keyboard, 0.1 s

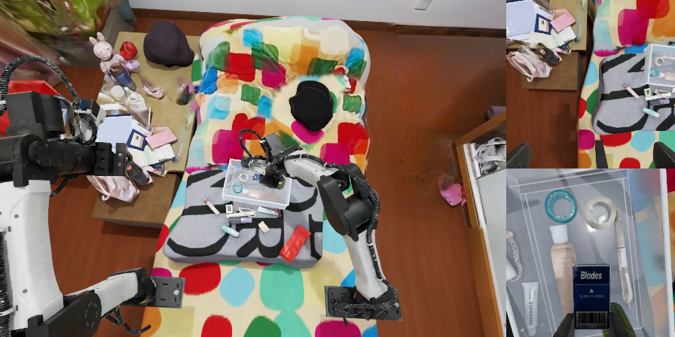R 56 906 366, -27 96 11, 31 -2 95, 26. L -322 539 267, 3 89 45, 100 0 -6, 94. Camera 1016, 1 91 41, 100 -1 0

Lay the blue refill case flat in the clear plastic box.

R> a3 f16 w8 x10
